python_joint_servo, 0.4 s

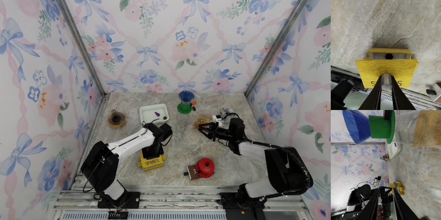R joints 8 87 32 35 -55 74, 332 -120 157, 41 89 -20, -10 -17 -98, 30. L joints -42 90 64 -69 -5 -60, 193 155 86, -2 13 -99, 29 -95 -13, 18. Camera -120 83 879, 63 0 -78, 0 -100 1
right.servo_j([0.140, 1.511, 0.557, 0.619, -0.967, 1.298])
right.gripper.move(0.030)
left.servo_j([-0.727, 1.570, 1.122, -1.208, -0.096, -1.042])
left.gripper.move(0.018)

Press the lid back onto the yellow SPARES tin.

left.servo_j([-0.722, 1.578, 1.062, -1.139, -0.098, -1.028])
left.gripper.move(0.000)
